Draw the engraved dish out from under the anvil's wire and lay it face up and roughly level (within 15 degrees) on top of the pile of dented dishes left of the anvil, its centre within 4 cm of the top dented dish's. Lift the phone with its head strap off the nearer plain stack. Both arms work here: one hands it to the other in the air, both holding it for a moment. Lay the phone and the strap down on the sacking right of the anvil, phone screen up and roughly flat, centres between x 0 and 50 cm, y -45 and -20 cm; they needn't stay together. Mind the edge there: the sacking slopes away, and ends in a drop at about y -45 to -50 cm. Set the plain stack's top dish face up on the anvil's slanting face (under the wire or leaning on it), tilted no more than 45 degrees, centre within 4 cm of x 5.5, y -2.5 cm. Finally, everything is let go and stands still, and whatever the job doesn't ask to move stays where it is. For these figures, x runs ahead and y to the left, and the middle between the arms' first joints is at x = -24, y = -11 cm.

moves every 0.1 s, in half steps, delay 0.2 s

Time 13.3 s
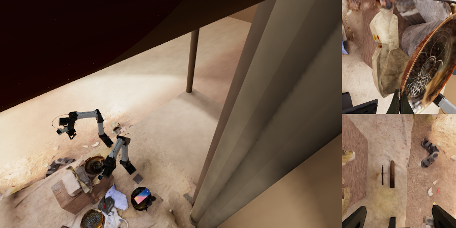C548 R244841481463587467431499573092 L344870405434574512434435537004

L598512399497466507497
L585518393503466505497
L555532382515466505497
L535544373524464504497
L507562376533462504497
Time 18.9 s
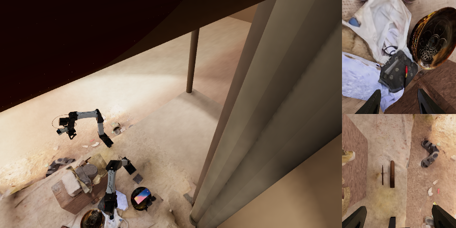C548 R244841481463587467431499573092 L365913337467594489409465476057

L676446536493612434516
L674438544502616438511
L661436550512612446514
L650434554519608454509
L618458543516588465507
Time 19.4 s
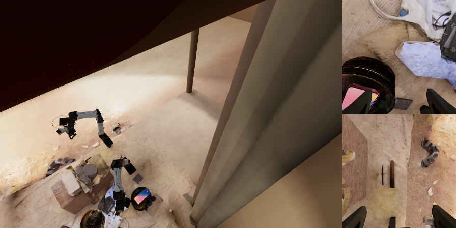C548 R244841481463587467431499573092 L397911348499600503406498535082

L594480532512568474500
L561508524507544484500
L541534522504528491500
L527542521502514496500
L520542521503508498500
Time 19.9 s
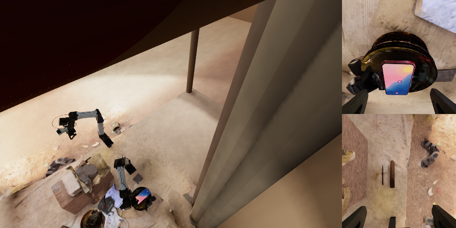C548 R244841481463587467431499573092 L416910355518598510431506572091

L512530521
L508522521
L506512517
L507510515
L507510515
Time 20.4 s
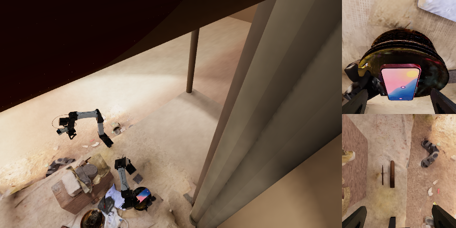C548 R244841481463587467431499573092 L419915356521597509435506576091

L507510515
L505506511
L501502506
hold
hold
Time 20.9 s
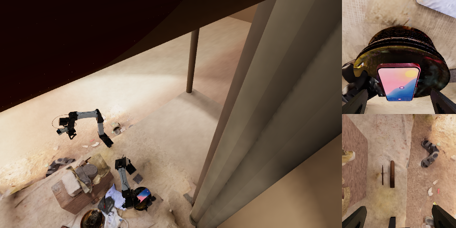C548 R244841481463587467431499573092 L419916358520597511435505576091

L502496499
L501496497
L501496497
L501496497
L501496497
L501496497
L501496497
L508506498505498504500
L518516499515498510500
L519526496512498509500
L513534494506500506500
L502532496
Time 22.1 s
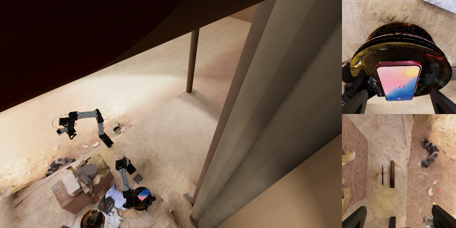C548 R244841481463587467431499573092 L421918358519597515434502575091

L501530497
L499536505505502504500
L497540514508500505500
L495540515508500505500
L495538515506500506500
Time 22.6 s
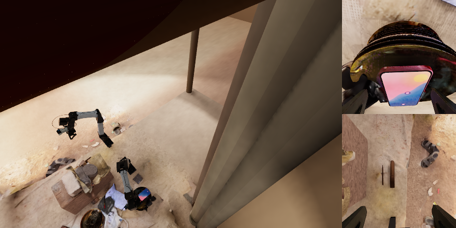C548 R244841481463587467431499573092 L424921357519597514434502575091

L496534512506500506500
L496532512506500506500
L493528511506502506500
L493524511506502506500
L492522510506500506500
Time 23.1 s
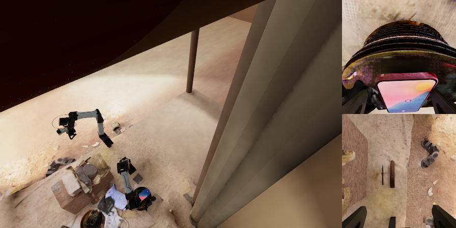C548 R244841481463587467431499573092 L424925358519597514434502575091

L492520510506500506500
L492520510506500506500
L491520508505500504500
L492516507505500504500
L493510504
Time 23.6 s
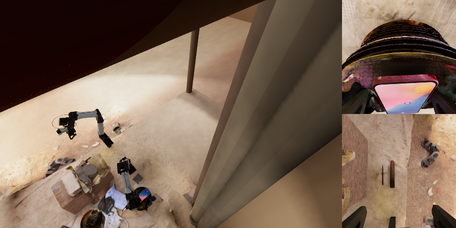C548 R244841481463587467431499573092 L424926359518597516434500575091

L496504500
hold
hold
hold
L500500500500500500460
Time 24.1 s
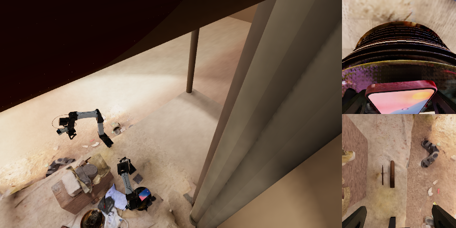C548 R244841481463587467431499573092 L423927359517597517434498575091

L500500500500500500460
L500498500500500500460
L500498500500500500460
L500498500500500500460
L501468497
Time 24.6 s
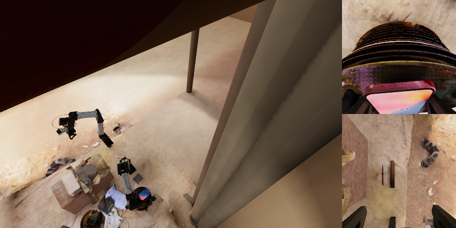C548 R244841481463587467431499573092 L423928359516597517434498575073

L501438497
L498396492496498500490
L501360478488496496490
L482334455471482494490
L465320435455468492490
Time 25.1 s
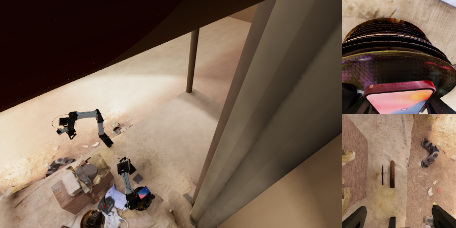C548 R244841481463587467431499573092 L420923364510596525434488574073

L424326432447450497490
L389342441446436507490
L369354458450426518490
L365356470456422527490
R519502481505490504500 L363354482460420534490
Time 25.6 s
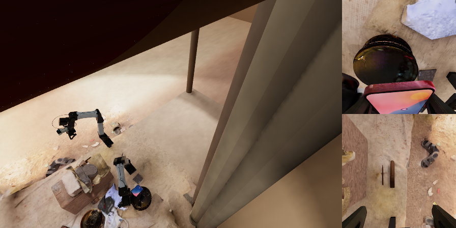C548 R244841481463587467431499573092 L407899357503599510420497560073

R538506466510482508500 L362350492463420539490
R567508445517468516500 L360348512471422545490
R584508442519464524500 L361348526480424552490
R595502445517462532500 L363350541489428556490
R596500454515464536500 L366352553495432557490
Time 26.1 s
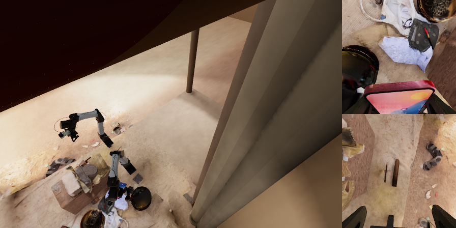C548 R252842473467588465420493560092 L379880357482598493404484522073

R596496465510464540500 L369360573502440557490
R595492471505464544500 L371366588506448557490
R596486481497464546500 L374380605510460550490
R597480486490462546500 L375396618512470547490
R596476496482462544500 L378422630516482537490
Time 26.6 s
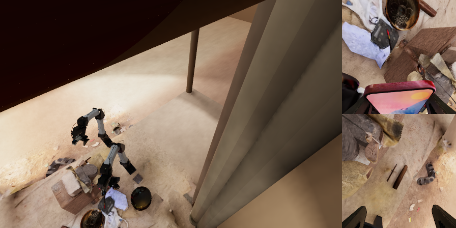C548 R279843460464583458407471522092 L354860369459590485410457489073

R594472501475462543500 L383444634517490532490
R591472508468462540500 L385462631513498522490
R589470507463462536500 L390474627511502514490
R546490484467476527500 L401480618508502509490
R506510459474490518500 L411482608504500507490
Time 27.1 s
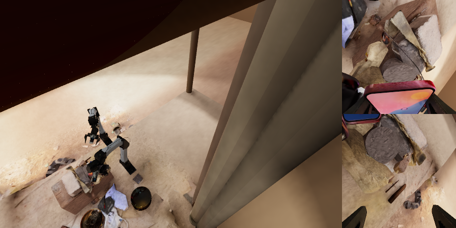C548 R306840459467568435415448489092 L327850395444583492418444487073

R475522459487498517500 L439480577501496506490
R470528469499500517500 L459482548501492506490
R479516485503498512500 L482484516501488506490
R488510496504496507500 L492482502499488505490
R496504500 L498480501500492507490
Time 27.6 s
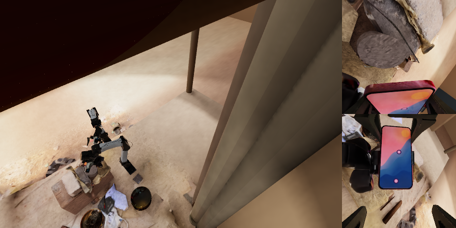C548 R310842451468555423420440490092 L310850414444583499418444493073

L498478501498494508490
L498478504498496508490
L498478504498498508490
L498478504498498508490
L499480503498498508490
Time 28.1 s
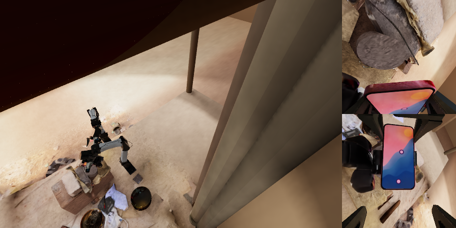C548 R309843451469556423422439488092 L310851414444583497417445490073

L501480502497500507490
L504484502
L501486502
L500490500
L500492500
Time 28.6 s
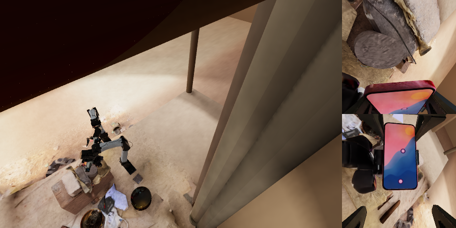C548 R309843451469556423422439488092 L310849414443582497419443489073

L499492498
L499492498
L500494500
hold
hold
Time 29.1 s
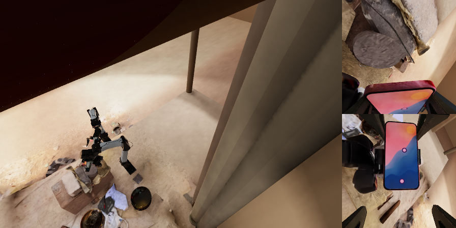C548 R309843451469556423422439488092 L309848414442581496420442489073

hold
R491502485496500498500
R481506469493496497500
R482518466
R491528470507492503500
R498530471508490502500
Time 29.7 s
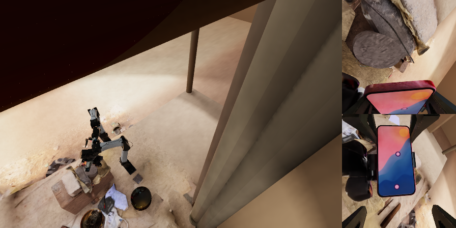C548 R306843447468552421420441493092 L309848414442581496420442489073

R499530468507492503500
R500532472507494503500
R501530474508494502500
R500526477508494502500
R500524477505494501500
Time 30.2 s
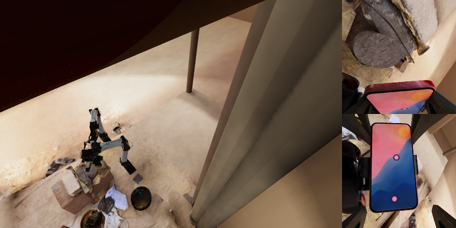C548 R303847442469552421420440492092 L310848414442581496419442489073

R501524478505494501500
R502524480505496501500
R503520486505496501500
R506516491505496501500
R506512494505496501500
